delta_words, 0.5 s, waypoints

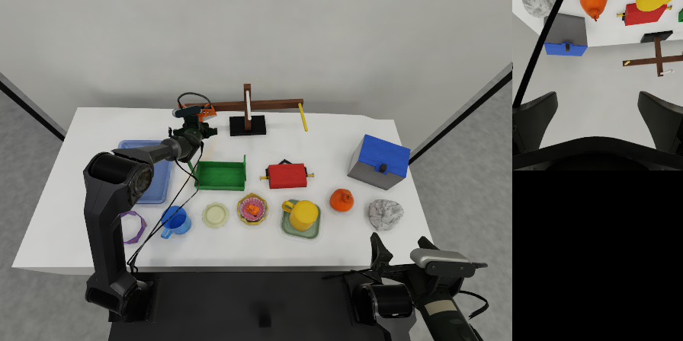R 317 536 107, 2 45 89, -100 -7 6, 99. L -192 730 552, -5 61 79, -100 -1 -6, 35. Camera 859, 2 89 46, 100 -2 0

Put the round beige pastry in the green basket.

R right 0 L right 13 up 48 near 18 tipaway 2 cw 5 open 7
